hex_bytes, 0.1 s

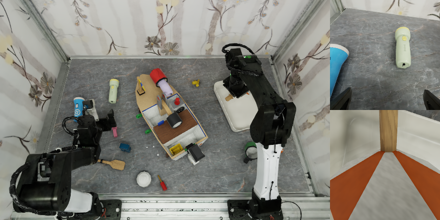R 322 794 482, 24 97 10, 52 -4 -86, 12. L -289 796 382, -5 46 89, 99 -6 9, 101. Camera 858, 0 89 45, 100 0 0

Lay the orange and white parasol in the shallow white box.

7F18068257F97FF807FFF800800800800800800000
